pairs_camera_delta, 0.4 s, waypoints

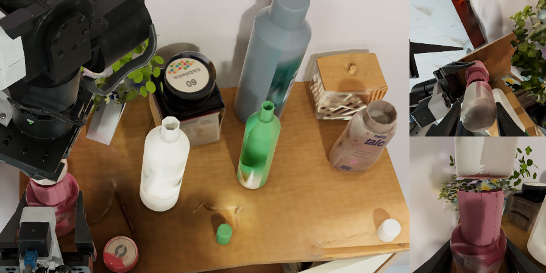R -187 80 740, -2 -91 42, 100 2 9, 62. L -173 16 641, -24 42 88, 30 -83 48, 47. Camera 759, 8 -51 -85

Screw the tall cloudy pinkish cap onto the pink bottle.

R: position x=+2 y=-1 z=+2 rotation rx=-0.2 ry=+0.2 rz=+0.1 grip=-18 | L: position x=-1 y=+10 z=+18 rotation rx=+1.1 ry=-0.4 rz=+0.0 grip=-4
